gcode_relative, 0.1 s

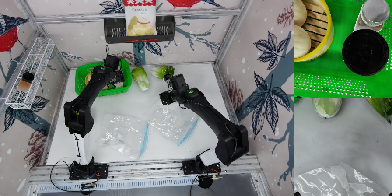R 359 -148 185, 56 24 -79, 40 -92 0, 90. L 497 179 167, 52 10 -85, 24 -97 3, 92. Camera -141 -18 969, 53 -1 -85, -4 -100 -2

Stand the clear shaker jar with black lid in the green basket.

T1 G91 G1 X0.0 Y0.0 Z0.0 A0.0 B0.0 C0.0 S91.5
T2 G91 G1 X-0.9 Y1.8 Z1.5 A0.0 B-0.2 C0.1 S92.6
